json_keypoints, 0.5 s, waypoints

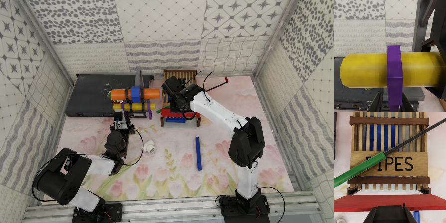R 398 -71 174, 48 -4 -87, -7 -100 1, 34. L 375 186 178, 100 -2 1, -2 -100 -1, 23. Camera -138 5 928, 57 -1 -82, -5 -100 -2
{"right": {"points": [339.7, -66.2, 279.4, 399.7, -44.6, 174.2, 395.9, -98.3, 174.8]}, "left": {"points": [254.7, 188.7, 177.4, 374.2, 164.5, 178.2, 375.1, 208.0, 178.6]}}

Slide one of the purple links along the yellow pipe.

{"right": {"points": [338.8, -67.6, 279.0, 398.0, -61.2, 174.4, 396.7, -81.1, 174.3]}, "left": {"points": [262.6, 187.1, 171.9, 381.8, 161.0, 170.1, 383.3, 204.9, 170.9]}}
